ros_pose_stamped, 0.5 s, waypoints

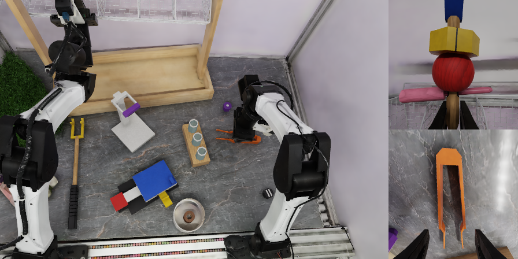R 375 -282 48, 0 1 -100, -98 19 0, 58. L 619 215 403, 81 9 58, 12 -99 -2, 12. Camera 5 -6 865, 42 -13 -90, -6 -99 11
right_pose: {position: {x: 0.3751, y: -0.2823, z: 0.0485}, orientation: {x: -0.638, y: 0.770, z: 0.002, w: 0.002}}
right_gripper: {position: 0.0579}
left_pose: {position: {x: 0.6190, y: 0.2149, z: 0.4027}, orientation: {x: -0.460, y: -0.021, z: -0.886, w: 0.059}}
left_gripper: {position: 0.0122}

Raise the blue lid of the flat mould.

right_pose: {position: {x: 0.3751, y: -0.2823, z: 0.0484}, orientation: {x: -0.638, y: 0.770, z: 0.002, w: 0.001}}
right_gripper: {position: 0.0585}
left_pose: {position: {x: 0.6069, y: 0.2139, z: 0.4204}, orientation: {x: -0.498, y: -0.035, z: -0.865, w: 0.051}}
left_gripper: {position: 0.0000}
